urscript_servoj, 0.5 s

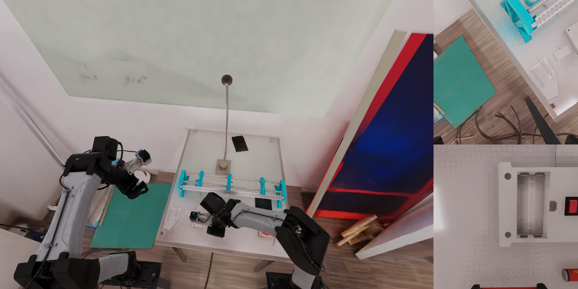R joints 57 106 64 -33 -6 -26, 187 18 33, 4 27 -96, 99 -11 1, 43. L joints 9 75 82 -80 15 45, 261 306 253, 32 -21 -92, -62 -79 -3, 94. Camera -64 -4 883, 65 3 -76, 7 -100 2
servoj([0.9991, 1.8511, 1.1125, -0.5761, -0.1132, -0.4565]) # right
rq_move(138) # right
servoj([0.1617, 1.3150, 1.4395, -1.4047, 0.2687, 0.7898]) # left
rq_move(2) # left

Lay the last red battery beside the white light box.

servoj([1.0110, 1.8357, 1.1362, -0.5935, -0.1058, -0.4462]) # right
rq_move(153) # right
servoj([0.1617, 1.3150, 1.4395, -1.4035, 0.2691, 0.7898]) # left
rq_move(1) # left
